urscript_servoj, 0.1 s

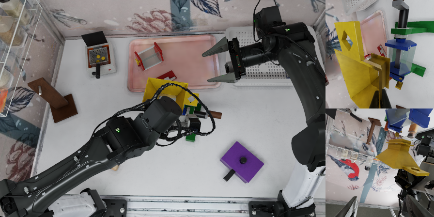R joints 12 113 114 -74 -72 87, 369 -69 319, -10 95 -28, -93 -20 -32, 69. L joints -54 78 74 -47 -28 57, 272 63 258, 70 -17 -70, -69 13 -72, 2. Camera -11 7 905, 40 8 -91, 2 -100 -8
servoj([0.2052, 1.9793, 1.9884, -1.2839, -1.2636, 1.5249]) # right
rq_move(67) # right
servoj([-0.9340, 1.3664, 1.2861, -0.8195, -0.4855, 1.0008]) # left
rq_move(249) # left

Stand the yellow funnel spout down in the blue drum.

servoj([0.2037, 1.9949, 1.9994, -1.2972, -1.2656, 1.5221]) # right
rq_move(66) # right
servoj([-0.9388, 1.3729, 1.2394, -0.7784, -0.5130, 1.0029]) # left
rq_move(255) # left
